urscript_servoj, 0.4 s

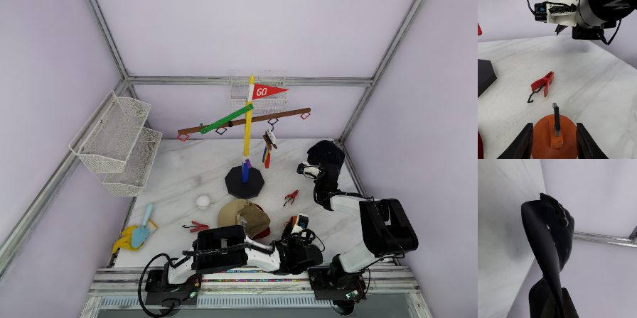R joints 5 91 37 35 27 -82, 435 -340 147, 88 -38 -30, 28 -9 95, 4. L joints -85 123 71 19 -62 -31, 184 -173 102, 91 -33 -26, -33 -94 2, 44. Camera -130 74 885, 64 -2 -77, -1 -100 1
servoj([0.0875, 1.5812, 0.6490, 0.6022, 0.4751, -1.4296]) # right
rq_move(244) # right
servoj([-1.4847, 2.1481, 1.2414, 0.3298, -1.0839, -0.5349]) # left
rq_move(133) # left

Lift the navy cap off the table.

rq_move(255) # right
servoj([-1.4777, 2.1903, 1.2643, 0.3271, -1.0869, -0.5328]) # left
rq_move(134) # left
